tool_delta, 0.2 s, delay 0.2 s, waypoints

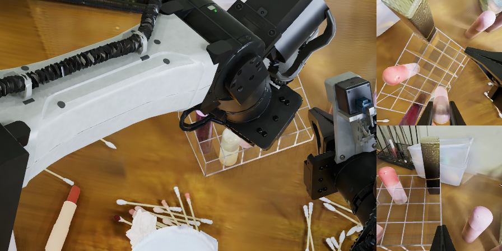R 153 719 444, -34 26 90, 93 -1 36, 1. L 73 669 420, 20 92 34, 78 5 -62, 20. Camera 765, 0 86 52, 100 0 0

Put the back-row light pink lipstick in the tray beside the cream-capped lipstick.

R498500500500497501499 L494504516500497501489
